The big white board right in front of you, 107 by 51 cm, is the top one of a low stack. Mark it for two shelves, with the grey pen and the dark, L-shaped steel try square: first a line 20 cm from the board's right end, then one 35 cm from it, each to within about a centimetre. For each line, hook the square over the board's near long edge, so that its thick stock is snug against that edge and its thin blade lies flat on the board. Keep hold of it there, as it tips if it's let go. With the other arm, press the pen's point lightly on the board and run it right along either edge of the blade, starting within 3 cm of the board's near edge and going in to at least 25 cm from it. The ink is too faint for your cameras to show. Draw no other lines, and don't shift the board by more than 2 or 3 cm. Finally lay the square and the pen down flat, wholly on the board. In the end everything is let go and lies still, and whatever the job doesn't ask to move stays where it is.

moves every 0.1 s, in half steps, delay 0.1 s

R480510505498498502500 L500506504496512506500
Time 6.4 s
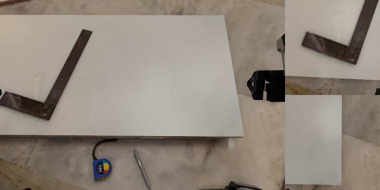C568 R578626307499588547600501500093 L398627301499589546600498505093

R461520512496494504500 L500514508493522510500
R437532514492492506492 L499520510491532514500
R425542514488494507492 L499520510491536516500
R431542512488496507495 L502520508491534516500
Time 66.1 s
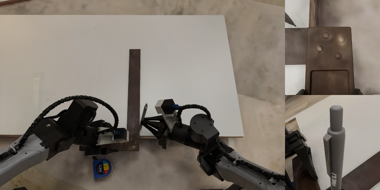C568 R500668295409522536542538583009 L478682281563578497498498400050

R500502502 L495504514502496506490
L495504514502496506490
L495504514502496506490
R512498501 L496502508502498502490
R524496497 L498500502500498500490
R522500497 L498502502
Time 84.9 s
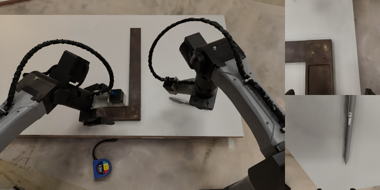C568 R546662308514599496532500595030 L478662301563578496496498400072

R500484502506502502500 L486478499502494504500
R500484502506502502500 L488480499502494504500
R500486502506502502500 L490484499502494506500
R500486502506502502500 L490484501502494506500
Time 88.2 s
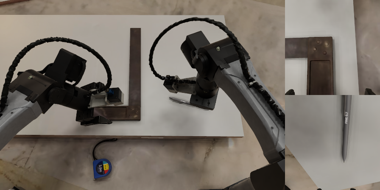C568 R546660308513599499533497594030 L476660301561579498498499400072

hold
hold
hold
hold
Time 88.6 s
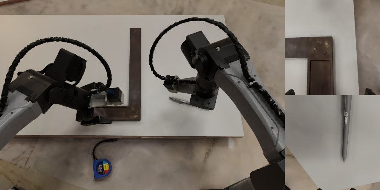C568 R546660308513599499533497594030 L476660301561579498499499400072

hold
hold
hold
hold
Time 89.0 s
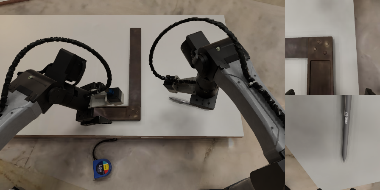C568 R546660308513599499533497594030 L476660301561579498499499400072

done
